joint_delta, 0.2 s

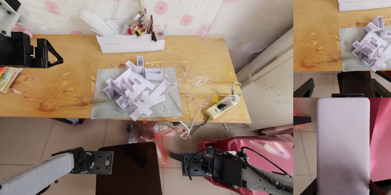R joints -107 128 31 14 -3 -111, -62 -483 574, 1 -13 -99, 8 -99 13, 71. L joints 13 76 99 -85 8 12, 271 287 1046, 47 -3 -88, -3 -100 2, 92. Camera 56 -1 1291, 40 1 -92, 2 -100 -1

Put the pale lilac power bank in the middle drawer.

R484628488613510474459 L500500500500500500501
